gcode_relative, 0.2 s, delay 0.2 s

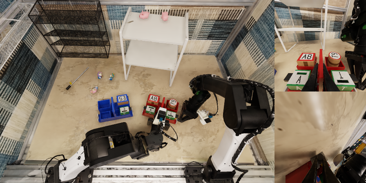R 257 -228 30, -40 41 -82, -82 24 52, 13. L 284 -114 96, 96 -28 -1, -28 -96 0, 8. Camera -2 0 744, 52 1 -86, 0 -100 -1

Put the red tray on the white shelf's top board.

T1 G91 G1 X4.4 Y0.2 Z1.6 A-2.1 B-7.3 C0.4 S0.6
T2 G91 G1 X4.0 Y0.3 Z0.2 A0.0 B0.0 C0.0 S0.0
